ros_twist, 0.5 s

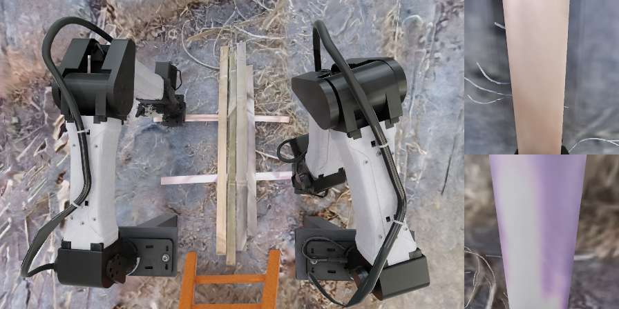R 162 -181 83, 0 -3 -100, -100 -2 0, 20. L 361 210 24, -2 -1 -100, 100 -2 -2, 19. Camera 156 -14 865, 9 5 -99, 0 -100 -5

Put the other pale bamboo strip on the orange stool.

right_twist: {linear: {x: 0.002, y: 0.001, z: 0.001}, angular: {x: 0.00, y: 0.00, z: 0.00}}
right_gripper: {position: 0.000}
left_twist: {linear: {x: 0.000, y: 0.003, z: 0.001}, angular: {x: 0.00, y: 0.00, z: 0.00}}
left_gripper: {position: 0.000}
